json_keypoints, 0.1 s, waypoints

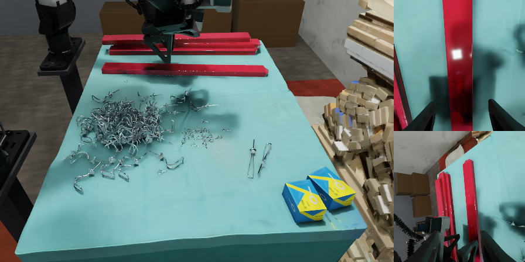R 374 5 174, 54 53 -65, -16 -70 -70, 51. L 311 113 58, 25 -4 -97, -12 -99 1, 65. Camera 331 -604 391, 6 76 -64, 100 -7 0
{"right": {"points": [308.6, -58.3, 252.7, 379.2, 30.2, 199.3, 367.9, -19.3, 149.6]}, "left": {"points": [280.2, 117.5, 173.9, 305.5, 70.8, 58.2, 315.8, 155.4, 57.7]}}

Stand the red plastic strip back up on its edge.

{"right": {"points": [308.8, -57.5, 251.5, 379.4, 30.7, 197.4, 367.7, -19.8, 147.5]}, "left": {"points": [276.6, 119.4, 150.0, 302.1, 72.9, 34.2, 311.5, 157.9, 33.7]}}
